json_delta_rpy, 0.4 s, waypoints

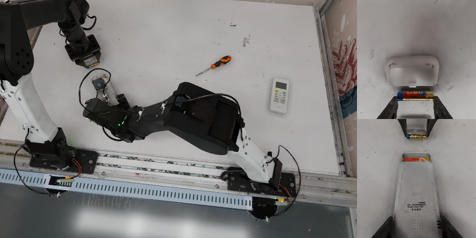R 210 205 13, 67 47 -57, 58 -81 1, 55. L 353 305 22, -1 -1 -100, 59 -81 0, 43. Camera -114 -67 719, 38 4 -93, 11 -99 0

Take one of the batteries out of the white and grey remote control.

{"right": {"grip": 0.48}, "left": {"position": {"x": 0.5, "y": 2.0, "z": -2.2}, "rotation": {"roll": 0.8, "pitch": 0.0, "yaw": 0.0}, "grip": 0.62}}
